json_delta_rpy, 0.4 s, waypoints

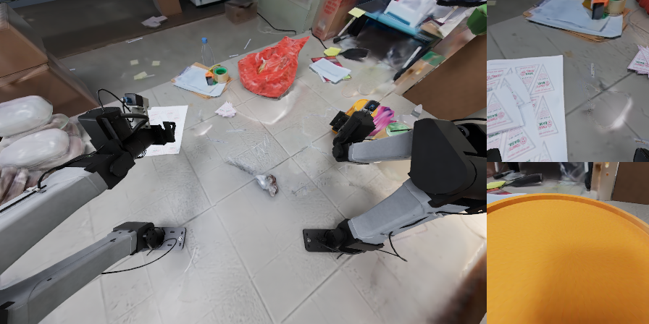R 458 -461 102, 76 -62 -21, -63 -78 2, 91. L 367 303 167, 88 -2 -48, -2 -100 0, 92. Camera 48 5 553, 42 0 -91, 1 -100 0

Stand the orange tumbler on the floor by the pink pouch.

{"right": {"position": {"x": -41.3, "y": 43.2, "z": 29.0}, "rotation": {"roll": 0.1, "pitch": -1.3, "yaw": 0.9}, "grip": 1.00}, "left": {"position": {"x": 0.1, "y": -0.2, "z": 0.3}}}
